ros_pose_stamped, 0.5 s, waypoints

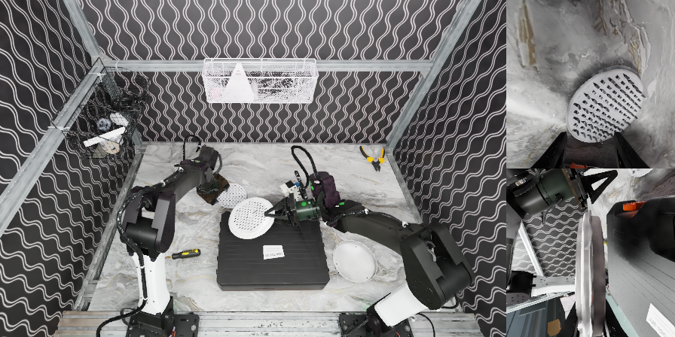R 274 -3 171, -1 95 -31, -10 -31 -94, 21. L 427 169 59, 26 -25 -93, 68 -64 36, 49. Camera -123 48 879, 64 0 -77, 0 -100 0
right_pose: {position: {x: 0.2741, y: -0.0028, z: 0.1710}, orientation: {x: -0.810, y: 0.038, z: 0.035, w: 0.584}}
right_gripper: {position: 0.0208}
left_pose: {position: {x: 0.4270, y: 0.1691, z: 0.0585}, orientation: {x: 0.903, y: 0.388, z: 0.072, w: 0.170}}
left_gripper: {position: 0.0488}

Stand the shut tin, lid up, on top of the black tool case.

right_pose: {position: {x: 0.2064, y: 0.0089, z: 0.1648}, orientation: {x: -0.791, y: 0.044, z: -0.020, w: 0.610}}
right_gripper: {position: 0.0104}
left_pose: {position: {x: 0.4265, y: 0.1690, z: 0.0565}, orientation: {x: 0.904, y: 0.387, z: 0.067, w: 0.168}}
left_gripper: {position: 0.0478}
